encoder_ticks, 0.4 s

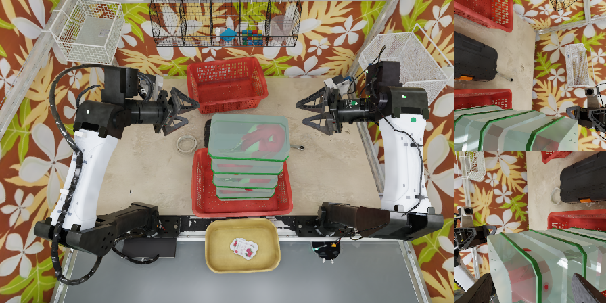R joints -5 70 91 -83 -60 26, 222 -176 372, 30 84 -45, -6 -46 -89, 72. L joints -13 64 85 -64 43 -48, 226 135 371, 37 -79 -50, 5 -52 86, 73. Camera -185 27 887, 49 1 -87, 0 -100 -1
1996,2841,3082,1099,1370,2338,72,1900,2776,3020,1322,2539,1504,73

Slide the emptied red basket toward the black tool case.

2038,2921,3144,1151,1553,2272,70,1969,2879,3118,1227,2452,1683,68
